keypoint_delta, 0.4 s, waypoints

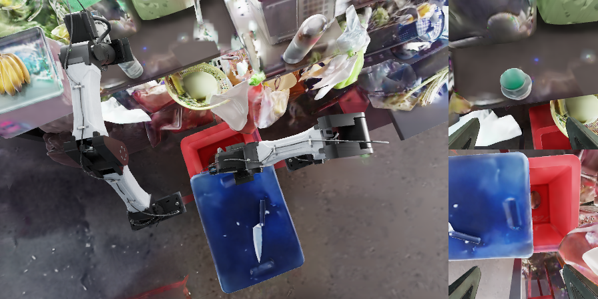R 10 945 58, -20 98 -5, -26 -1 96, 92. L -388 779 421, -8 87 49, 98 -2 18, 92. Camera 867, -4 99 12, 100 4 0

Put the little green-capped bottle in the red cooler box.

R502503499504500494503502503 L490507503501503500492501495
